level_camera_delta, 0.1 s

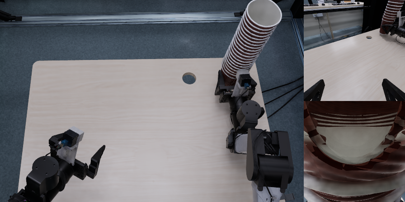R 307 1005 632, -10 -5 99, 99 1 10, 77. L -133 931 359, 46 30 84, 88 -1 -48, 94. Camera 1091, 4 89 46, 100 -4 0

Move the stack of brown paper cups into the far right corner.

R506521500496501499498 L500500500500500500501
